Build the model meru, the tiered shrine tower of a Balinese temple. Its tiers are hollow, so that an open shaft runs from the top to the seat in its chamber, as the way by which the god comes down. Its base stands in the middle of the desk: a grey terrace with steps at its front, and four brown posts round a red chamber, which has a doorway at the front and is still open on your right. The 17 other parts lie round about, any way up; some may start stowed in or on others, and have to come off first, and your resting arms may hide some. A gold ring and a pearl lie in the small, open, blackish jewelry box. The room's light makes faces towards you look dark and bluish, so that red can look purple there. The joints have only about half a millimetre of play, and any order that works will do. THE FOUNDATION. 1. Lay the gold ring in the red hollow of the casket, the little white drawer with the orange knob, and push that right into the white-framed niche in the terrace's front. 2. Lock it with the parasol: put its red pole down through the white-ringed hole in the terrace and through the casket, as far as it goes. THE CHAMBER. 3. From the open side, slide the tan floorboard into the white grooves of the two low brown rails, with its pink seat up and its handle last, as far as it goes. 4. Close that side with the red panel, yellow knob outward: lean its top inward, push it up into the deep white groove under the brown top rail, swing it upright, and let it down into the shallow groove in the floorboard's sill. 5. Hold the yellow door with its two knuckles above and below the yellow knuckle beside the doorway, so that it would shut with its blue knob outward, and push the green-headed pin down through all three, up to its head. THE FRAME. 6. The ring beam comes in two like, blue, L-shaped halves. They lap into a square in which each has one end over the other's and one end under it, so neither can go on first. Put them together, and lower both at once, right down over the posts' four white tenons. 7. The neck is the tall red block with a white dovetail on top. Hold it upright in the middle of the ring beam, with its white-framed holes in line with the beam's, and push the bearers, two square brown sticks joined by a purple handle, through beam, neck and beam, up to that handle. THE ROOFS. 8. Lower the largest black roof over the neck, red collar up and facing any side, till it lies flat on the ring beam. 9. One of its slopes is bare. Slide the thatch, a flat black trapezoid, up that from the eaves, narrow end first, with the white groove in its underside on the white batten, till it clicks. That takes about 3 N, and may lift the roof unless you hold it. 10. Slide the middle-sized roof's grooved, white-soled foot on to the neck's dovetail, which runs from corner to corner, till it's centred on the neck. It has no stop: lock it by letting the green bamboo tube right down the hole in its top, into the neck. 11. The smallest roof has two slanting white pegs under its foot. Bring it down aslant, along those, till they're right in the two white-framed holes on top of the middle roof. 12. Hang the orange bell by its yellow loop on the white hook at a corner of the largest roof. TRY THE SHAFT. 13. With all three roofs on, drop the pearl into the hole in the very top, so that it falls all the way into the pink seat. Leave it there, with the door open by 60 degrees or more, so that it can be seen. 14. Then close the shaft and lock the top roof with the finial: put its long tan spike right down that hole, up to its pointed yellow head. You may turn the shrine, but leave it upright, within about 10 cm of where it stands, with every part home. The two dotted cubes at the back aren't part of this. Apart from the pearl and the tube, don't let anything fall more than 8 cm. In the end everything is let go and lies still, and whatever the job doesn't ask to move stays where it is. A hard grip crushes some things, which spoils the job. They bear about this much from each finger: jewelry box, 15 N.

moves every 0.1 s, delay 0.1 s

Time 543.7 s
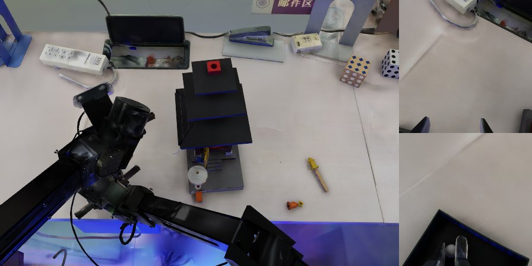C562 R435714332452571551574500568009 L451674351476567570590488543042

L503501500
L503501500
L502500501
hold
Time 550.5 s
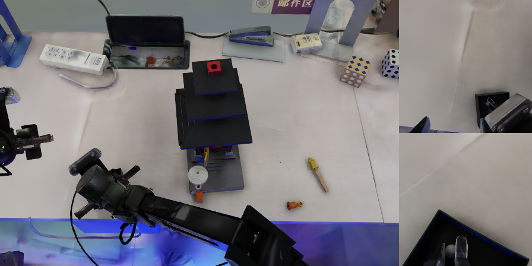C562 R435714332452571551574500568009 L412661332505580560599489507042

L492492494512511501500
L494493495510510502500
L494494494510508503500
L494494493510507503500
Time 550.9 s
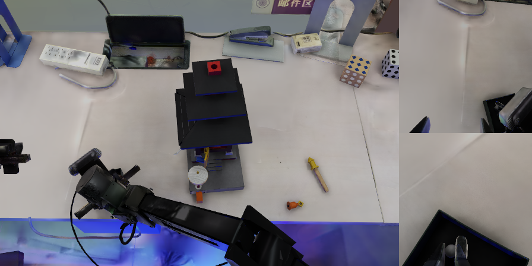C562 R435714332452571551574500568009 L407658328509571570600492495042

L497495495509507502500
L498496496507506502500
L499496497507505502500
L499496497507505502500
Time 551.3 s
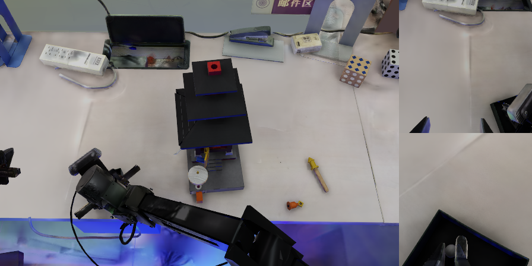C562 R435714332452571551574500568009 L405657326510564576599497489042

L499496497507505502500
L499496497506505502500
L500497499504504501500
L502499500502503499500
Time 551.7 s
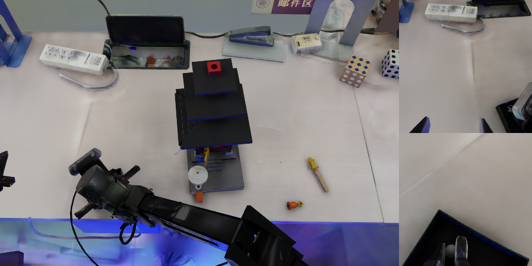C562 R435714332452571551574500568009 L403655325511559580599501486042

L503500501
L503500501
L503500501
L503500501
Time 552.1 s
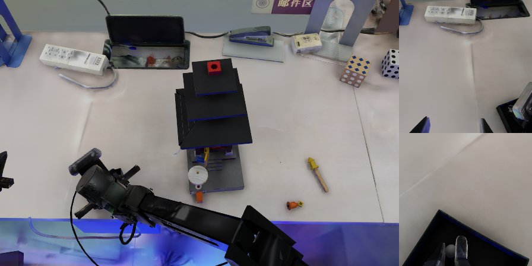C562 R435713332452571551574500568009 L404655325512559580599501485042

hold
hold
hold
hold
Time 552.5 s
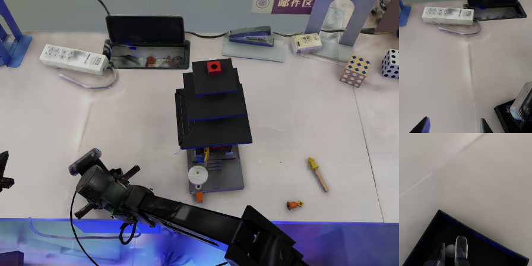C562 R435713332452571551574500568009 L404655325513558580599500484042

R500492500
R500485500
R501479500
R501477499
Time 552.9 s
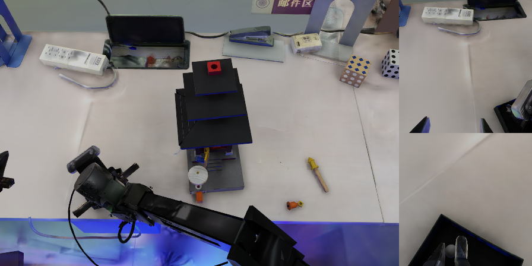C562 R435708333452571552574501568009 L404655325513558580599500484042

R502472500
R503467501
R503468500
R507469504
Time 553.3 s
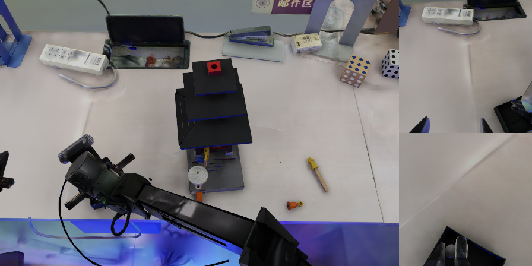C562 R434695333451570552574501568009 L404655325513558580599500484042

R511471507
R513469510
R515469512500500500500
R516473512
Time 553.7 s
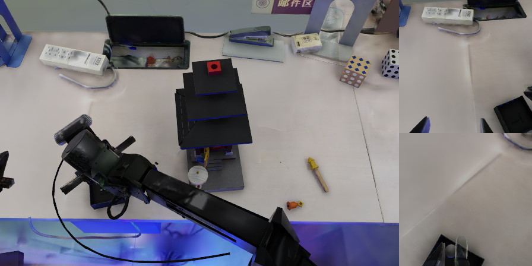C562 R438681338451569553574501567009 L404655325513558580599500484042

R516475513500500500500
R518473514500500502500
R519473514501500503500
R518471514502500503500
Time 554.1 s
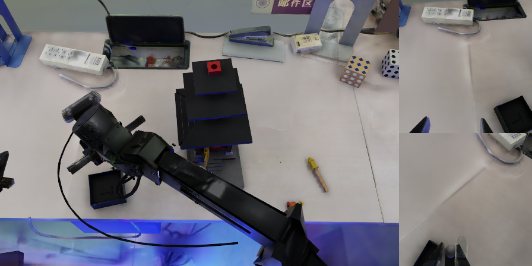C562 R445670344449567554575503567009 L404655325513558580599500484042

R518473514502500503500
R519475513502499503500
R519473513503499503500
R520473513503500503500 L508503507497498498500
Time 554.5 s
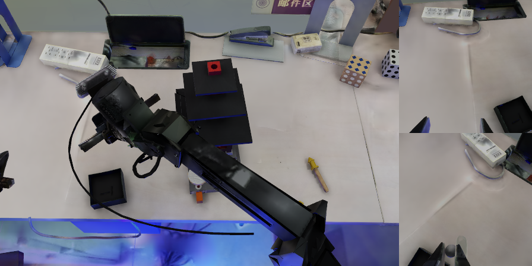C562 R452658350446562557575504566009 L404655325513558580599500484042

R520473512503500504500 L516506514493496495500
R520473511504499504500 L517508517491493493500
R521473510505499504500 L520507518492490493500
R520474510505499504500 L524506519492489493500
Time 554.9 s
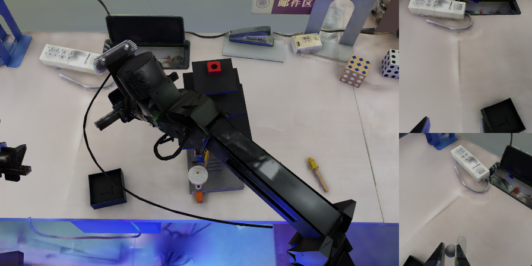C562 R461647355444556561575504566009 L413659331516565574599491487042

R520474510504500504500 L526505520492488493500
R512484506503500502500 L513503512495490496500
R513486505503499502500 L514502510497490497500
R516482505504499502500 L523501512497490497500
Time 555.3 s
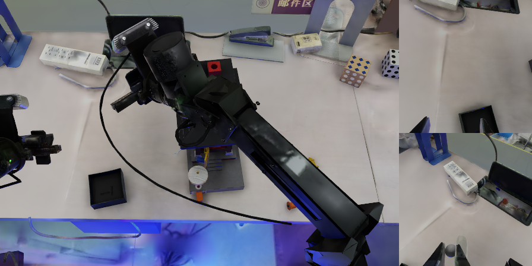C562 R467639357442551563575504566009 L422661336513570570599483498042

R522475508505500503500 L530502514496489496500
R515482506504500503500 L517501510498491497500
R515485504503499502500 L517500508499490497500
R518485503503499501500 L525499508500490497500
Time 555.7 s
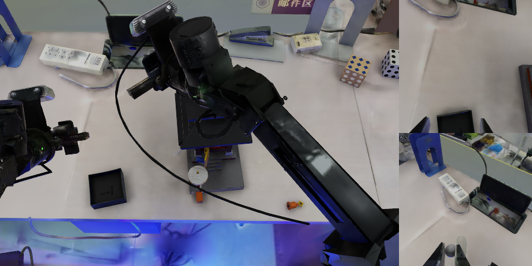C562 R475630360440545567575503566009 L433663340511573568598479507042

R524480505504500501500 L533499508500490497500
R517486503 L519498506501491498500
R517490502501499500500 L518497504502490498500
R521489501501499499500 L525497503502490497500
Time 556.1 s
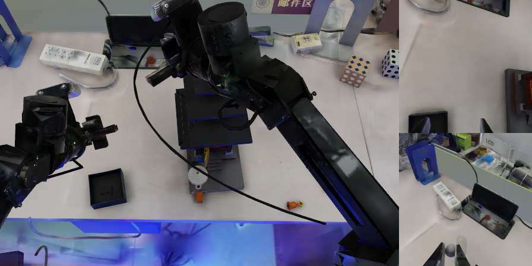C562 R483623362440541569576501565009 L445664341509573568596475514042

R528484501502500499500 L533497503503490496500
R519488500 L519496503503491498500
R516500499498499497500 L518495501503491498500
R517510499494499495500 L524494499504491497500
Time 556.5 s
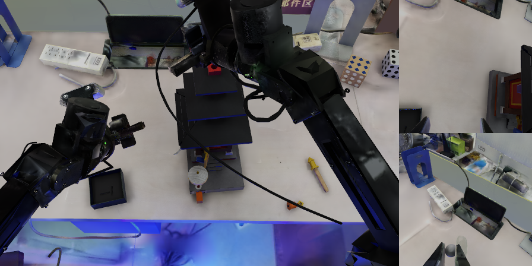C562 R492617362441539571577499564009 L456664342507571570593471521042

R523512499492500493500 L532496496505491496500
R515509499494499495500 L519495499504492497500
R509522499492499494500 L518494498505492497500
R508532499490499493500 L523493495506491496500
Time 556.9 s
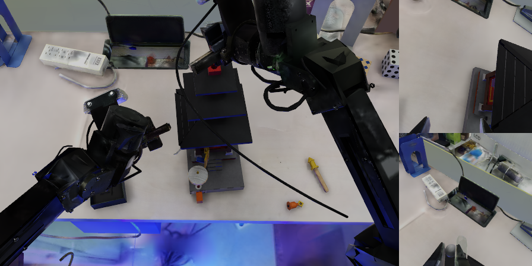C562 R500618361444547568577499564009 L468663340506569572590465525042

R511536499488499492500 L531494492507492495500
R508526499491499495500 L518494496506492497500
R502523498495499498500 L518494496506492496500
R498526498497499499500 L523495494507491495500
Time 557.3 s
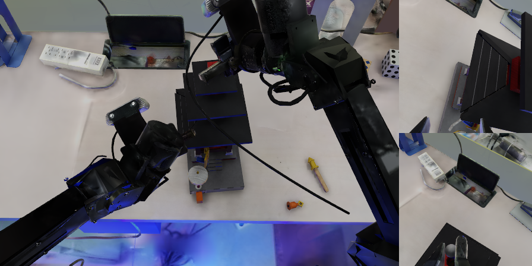C562 R504628361448558563577500564009 L479663336506565576587459528042

R498523500 L531496491508491494500
R497513501 L518496496507492496500
R496505501 L515501501508490497500
R497501501 L520507505510488498500
